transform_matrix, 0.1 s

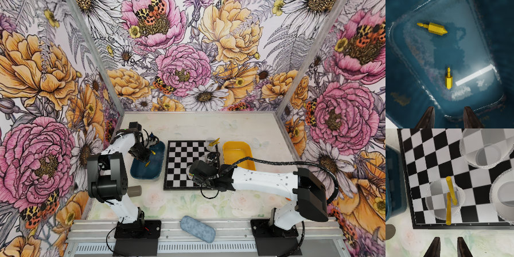R 202 33 127, 46 31 -83, -17 -89 -43, 20. L 326 321 79, 10 -6 -99, -51 -86 0, 32. Camera -126 68 879, 64 -1 -77, -1 -100 1
right matrix: 0.869 -0.172 0.464 0.202 -0.342 -0.886 0.312 0.033 0.357 -0.430 -0.829 0.127; gripper: 0.020
left matrix: 0.854 -0.510 0.103 0.326 -0.506 -0.860 -0.062 0.321 0.120 0.001 -0.993 0.079; gripper: 0.032

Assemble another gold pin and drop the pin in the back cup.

right matrix: 0.870 -0.173 0.461 0.208 -0.341 -0.886 0.313 0.038 0.355 -0.430 -0.830 0.116; gripper: 0.021
left matrix: 0.854 -0.510 0.103 0.325 -0.506 -0.860 -0.062 0.322 0.121 0.001 -0.993 0.060
